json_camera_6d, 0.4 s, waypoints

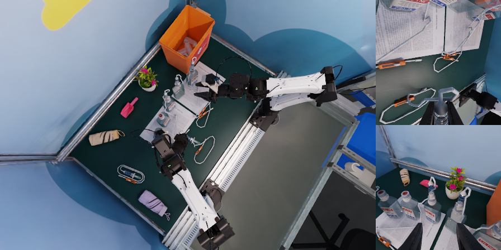R 43 -159 708, -94 -10 32, 16 -97 19, 40. L -20 57 773, 28 -45 85, 41 -75 -52, 17. Camera 941, 0 -18 -98
{"right": {"position": [0.043, -0.159, 0.708], "rotation": [-0.286, -0.234, -0.929, 0.164, -0.967, 0.194], "gripper": 0.040}, "left": {"position": [-0.020, 0.057, 0.773], "rotation": [-0.871, -0.491, 0.023, 0.407, -0.747, -0.525], "gripper": 0.017}}

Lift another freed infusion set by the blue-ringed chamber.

{"right": {"position": [0.057, -0.104, 0.694], "rotation": [-0.141, -0.219, -0.966, 0.094, -0.974, 0.207], "gripper": 0.040}, "left": {"position": [-0.037, 0.031, 0.734], "rotation": [-0.941, -0.339, -0.004, 0.265, -0.728, -0.632], "gripper": 0.000}}
